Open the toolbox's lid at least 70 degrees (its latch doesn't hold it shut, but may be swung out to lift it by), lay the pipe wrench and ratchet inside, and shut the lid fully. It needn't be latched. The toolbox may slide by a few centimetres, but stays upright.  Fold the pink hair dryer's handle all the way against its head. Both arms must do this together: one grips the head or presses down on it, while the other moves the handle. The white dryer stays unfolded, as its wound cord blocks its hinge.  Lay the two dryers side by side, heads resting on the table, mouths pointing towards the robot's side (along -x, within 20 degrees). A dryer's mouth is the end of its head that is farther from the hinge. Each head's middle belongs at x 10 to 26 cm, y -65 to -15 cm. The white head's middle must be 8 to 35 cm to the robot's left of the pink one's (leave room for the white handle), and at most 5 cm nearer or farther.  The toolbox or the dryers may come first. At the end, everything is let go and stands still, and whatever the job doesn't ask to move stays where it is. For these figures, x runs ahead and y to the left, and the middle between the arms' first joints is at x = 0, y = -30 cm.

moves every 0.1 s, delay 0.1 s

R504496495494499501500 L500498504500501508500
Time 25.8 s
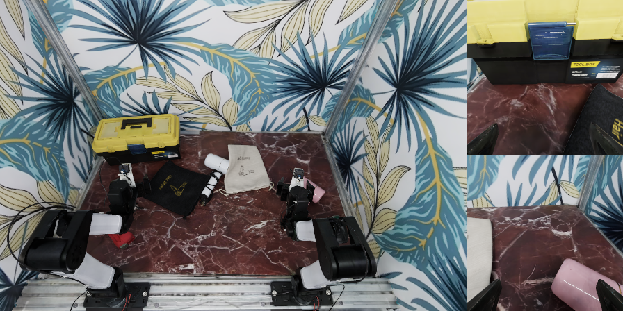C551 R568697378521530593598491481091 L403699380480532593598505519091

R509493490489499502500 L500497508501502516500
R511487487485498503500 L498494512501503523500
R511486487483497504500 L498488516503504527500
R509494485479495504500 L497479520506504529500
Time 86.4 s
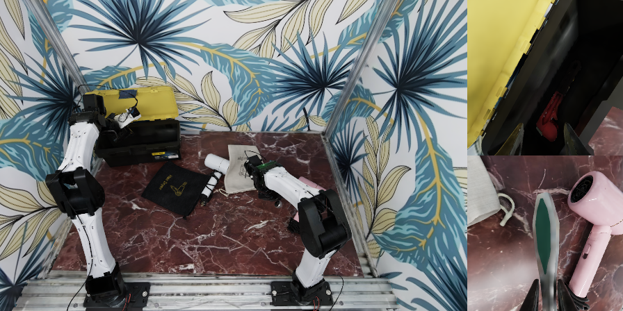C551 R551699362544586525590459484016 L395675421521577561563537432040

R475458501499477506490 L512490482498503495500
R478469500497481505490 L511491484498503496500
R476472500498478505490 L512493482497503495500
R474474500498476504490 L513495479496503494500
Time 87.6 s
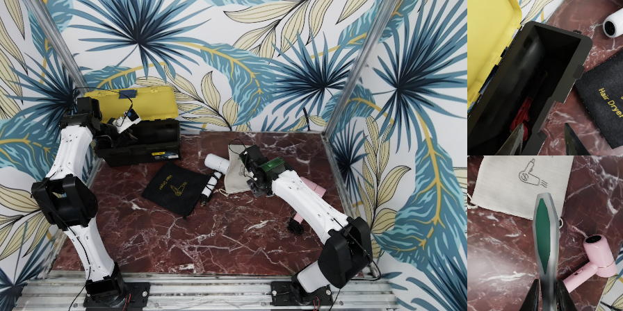C551 R531679362512588546581465547016 L406668405538575554561523424040

R456485512509468506490 L518496473494504492500
R456486512509468505490 L518496474494505492500
R454486512510468505490 L519496473494505492500
R452486512511468505490 L519497473494505492500
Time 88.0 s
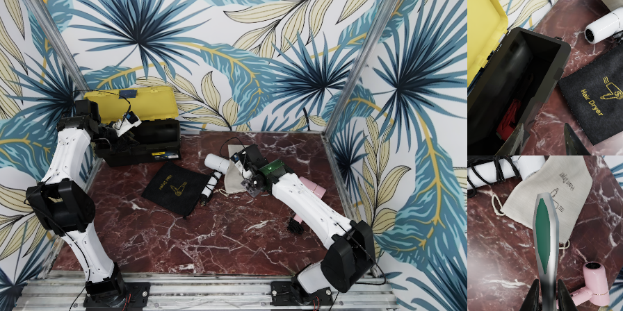C551 R522676363497586551566463566016 L410666399545574551560517422040

R450486513512468505490 L520498472493504492500
R449485514513468505490 L520498472494504491500
R447485516514468505490 L521498472493505491500
R445487516515468505490 L521498472493505491500
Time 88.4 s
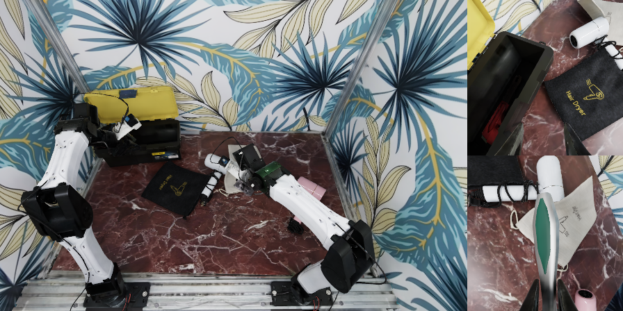C551 R512674365482581556547457577016 L414665392551572547559510420040

R442490518515468504490 L521497473494505491506
R440493518516469503490 L521499471493504491506
R439493519517469503490 L521498471493504491500
R438489520518469504490 L521497472494504491500
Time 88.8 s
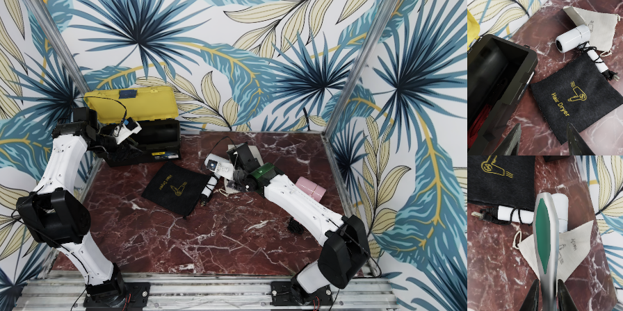C551 R500674369469576557524448582016 L418664386557570543558503419045

R437487521519470505490 L522498473494505491500
R436485521520470505490 L523499472493505491500
R434480521521470506490 L523499473493505490500
R432474522523469507490 L523499472493505490500
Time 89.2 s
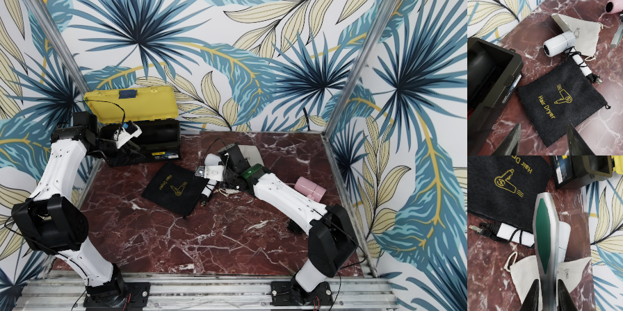C551 R488677372457571556502439579016 L422663380563567540556497417045

R432471522523469508490 L523501473493505490506
R433472521524469508490 L524502474493505491506
R435480521523470508490 L524508479494504492500
R437488520524471507490 L523513485495503494500
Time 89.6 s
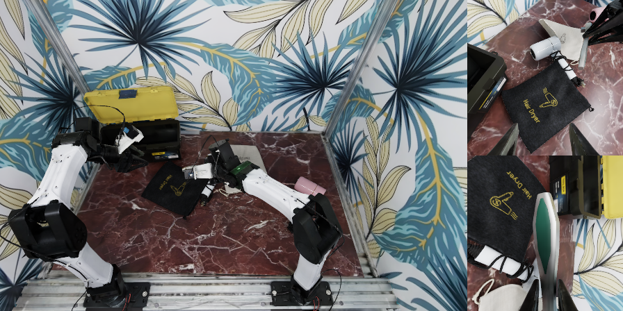C551 R474676378444563554485428568016 L428664373569564535553489416051

R441495521523473507490 L521518493496502496500
R444498520523475508490 L518518500498502497500
R455490514519480509490 L521522506
R466480509515485509490 L523523508
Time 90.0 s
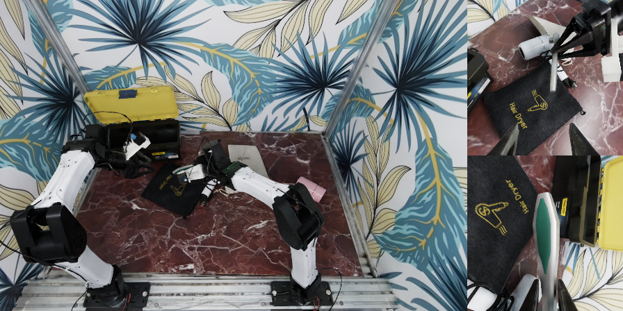C551 R463685384435558550472421555016 L433670372571563532551485416051

R474471505512489510490 L520519507
R476468504511491510490 L517516508
R479472503509493510490 L514515509
R480476502508493509490 L514518508
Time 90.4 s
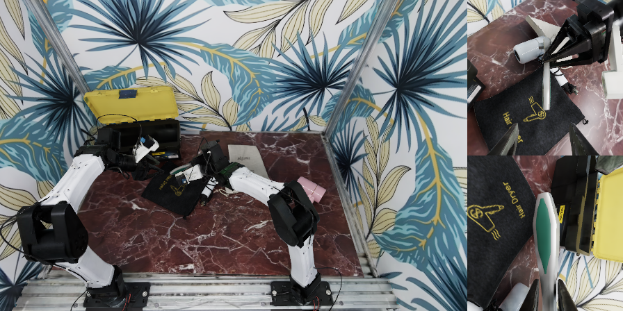C551 R462683384432555550471418550016 L439674374573561532550485415051

R480476502507493509490 L512517506
R481477502507493508490 L509517506
R481478501507493508490 L507517506
R481478502507493508490 L508518505497499502500
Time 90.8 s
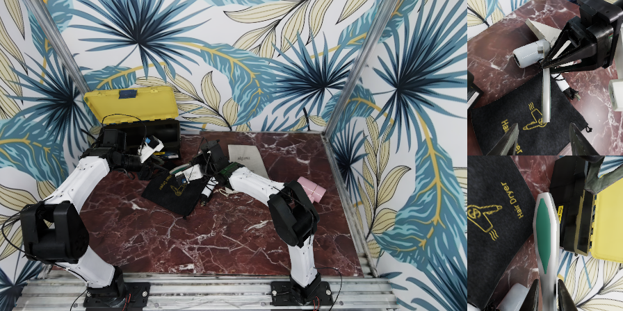C551 R461683384432554550471418549016 L442675375573560533550486415051

R481478502506494508490 L508520504497500502500
R481478501506494508490 L508521504496500502500
R481478501506494508490 L508522504496500502500
R481478502506494508490 L506520504496500502500
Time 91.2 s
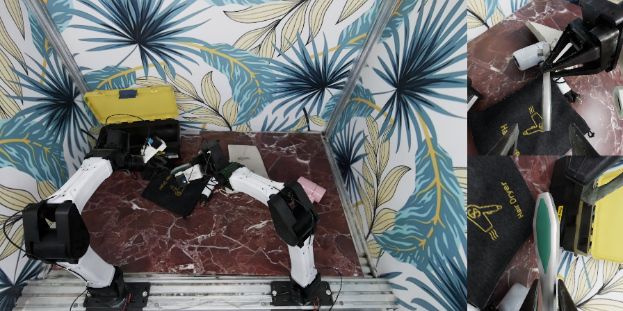C551 R461683384432554550471418549016 L444676376573559533550486414051

R481478502506494508490 L504519502496500503500
R481478501506494508490 L502517502496499503500
R481478501506494508490 L501516501496500503500
R481479501506494508490 L502516500496500502500
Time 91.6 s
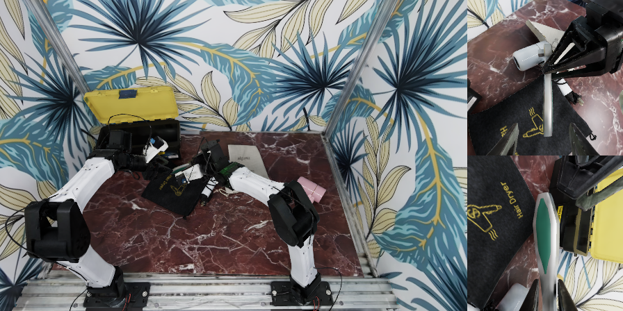C551 R461683384432554550471418549016 L445677377573560534551487415051

R481479501506494508490 L502516500496500502500
R481479501506494508490 L502516500496500502500
R481478501506494508490 L502516499496500502500
R481478501506494508490 L502516499496500502500
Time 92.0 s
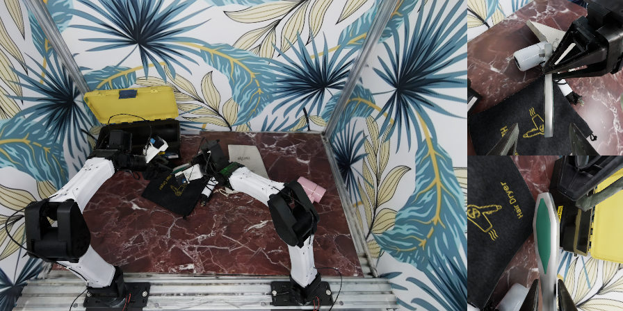C551 R461682384432554550471418549016 L445677377573559534551487415051

R483480502506494508490 L502516499496501502500
R485484502505495507490 L502515499496501502500
R486486501505495506490 L502514500496501502500
R487487502504495506490 L502514500496501502500
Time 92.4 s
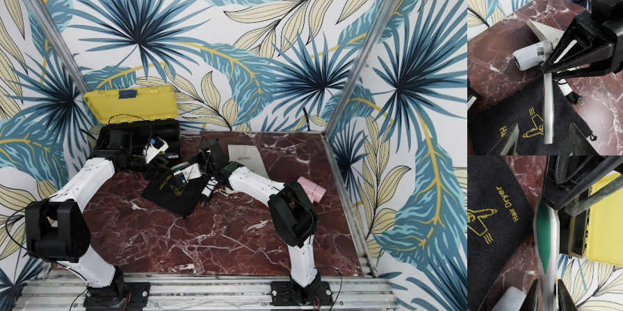C551 R460681384430552550472417547016 L445678377573559534551486415051

R487487502504495506490 L502514499496501502500
R487487502504496506490 L502514499496501502500
R488487502504496505490 L502514499496501502500
R488487503505496505490 L502514499496501502500
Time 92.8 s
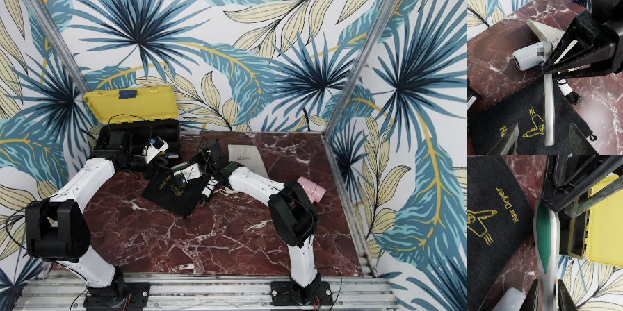C551 R460681384430551549472417547016 L445678377573560534551486415051

R488487502505496505490 L502514499496501502500
R488487502504496505490 L501512499497500502500
R488487502504496505490 L501508499
R488488502504496505490 L500504499
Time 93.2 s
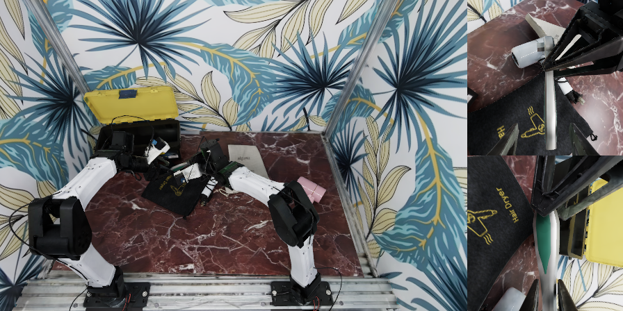C551 R460680384430551549472416547016 L445680377572561532551485415051

R488488502504496506490 L500504499
R488488502504496505490 L500503499
R488488502504496505490 L500503498
R488488502504496505490 L500503498
R488488502504496505490 L500503498
R488488502504496505490 L500503498
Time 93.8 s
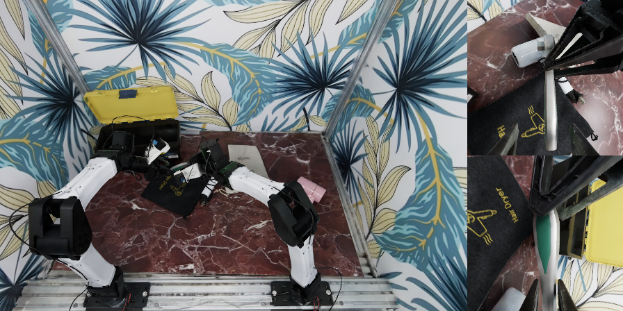C551 R459680384429551549472416547016 L445680377572561532551485415051

R489489502504497505490 L500503498
R492493501503498504490 L500502499
R495498500
R497500500
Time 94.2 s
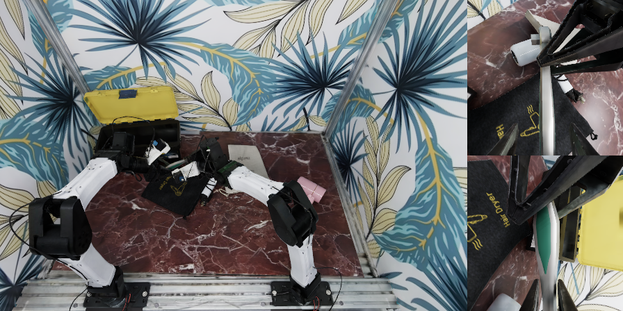C551 R457677385426546549475414543016 L445681377572562532551484415051

R498502500
R499503499
R499503499
R499503499
R499503499
R499503499
R499503499
R499503499
R499504499
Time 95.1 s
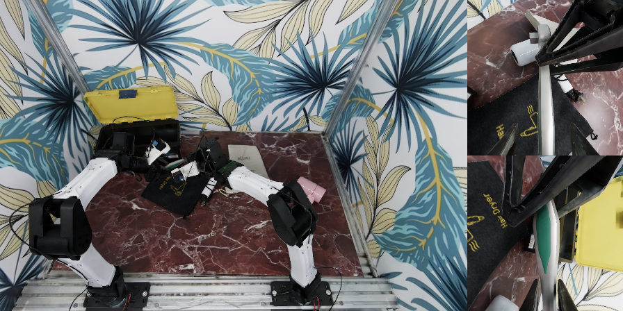C551 R457676385426545549475413543016 L445681377572562532551484415051

R500503499
R500503499
R501502500
R501502500
R501502500 L500500500500501500460
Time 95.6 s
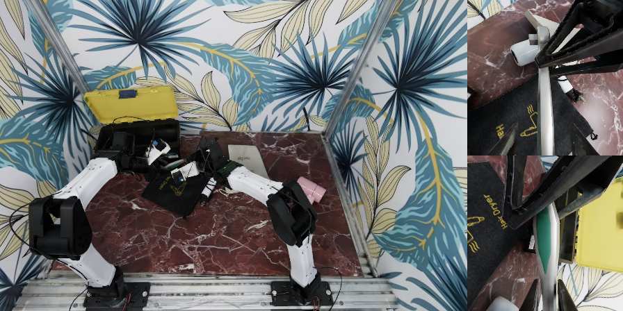C551 R457677385426545549475413543016 L445681377572562532551484415051

R501502500 L500500500500500500460
R501502500 L500500500500500500467
R501502499 L499500500500500500488
R501502499 L499500501500500501490
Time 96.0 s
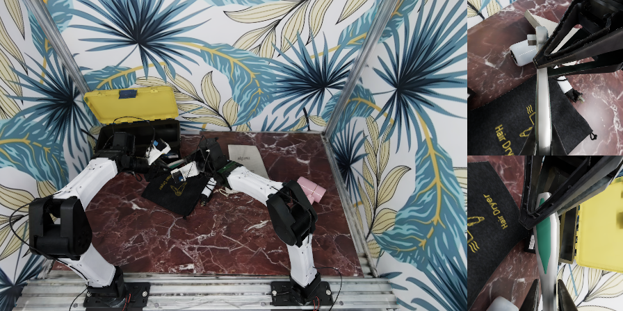C551 R456677385426545549475413543016 L445681376572562532551484415010

R501502499 L499500501500500501490
R501502499 L499500501500500500490
R501502499499500499536
R501502499499500499536
R501502499499500499527
R502504499 L500498501
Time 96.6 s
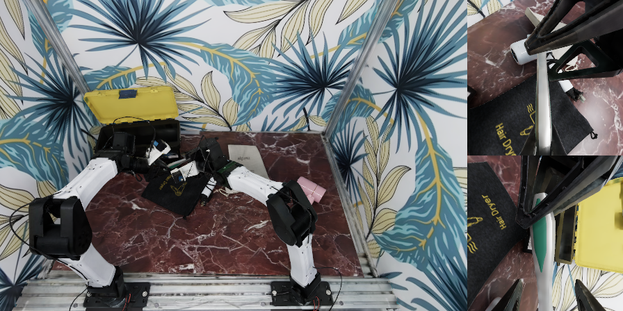C551 R456676385425544549476412542050 L445682376571563532551484416010

R502504499 L501497501
R502505499 L501497501
R502505499 L501496501
R514499491498501498500 L487492504502501501490
R526493484497502499500 L473489506503502502490
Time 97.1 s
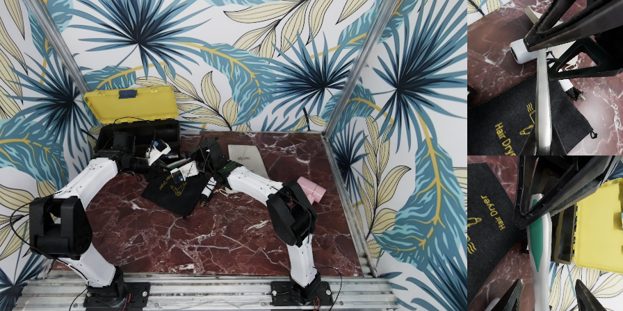C551 R456676385425544549476412542050 L445682376571563531551484416010

R537488477496503499500 L462484509504502504490
R534482481497503500500 L466482509505502503490
R536484485493509502500 L468479505507506508490
R541497487488515503500 L468480501509509514490
